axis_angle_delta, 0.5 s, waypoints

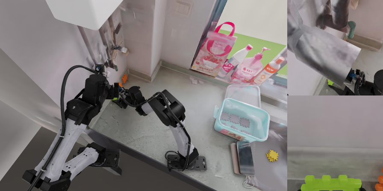R 360 181 34, 37 86 -36, 92 -39 0, 54. L 277 177 302, 84 0 -55, 0 -100 0, 92. Camera -139 -15 928, 50 2 -86, 4 -100 0

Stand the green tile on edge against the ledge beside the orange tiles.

right position: 0.3 0.5 -0.8; rotation: -0.77 0.61 -0.18 1.3; gripper: 4.4
left position: 0.0 0.0 0.0; rotation: 0.51 -0.70 -0.50 0.1
